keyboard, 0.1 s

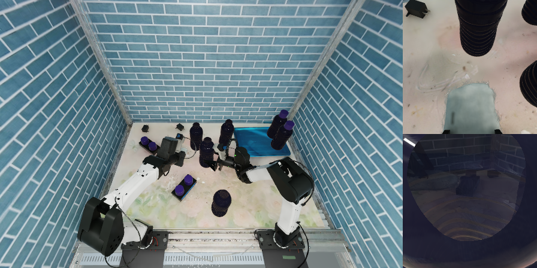R 50 750 483, -91 14 39, 39 1 92, 74. L -97 713 468, 24 70 67, 94 0 -34, 34. Camera 882, 1 76 65, 100 -2 0

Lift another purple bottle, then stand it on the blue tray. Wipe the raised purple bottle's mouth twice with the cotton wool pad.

R> x40 L> a5 f12 w5 x34
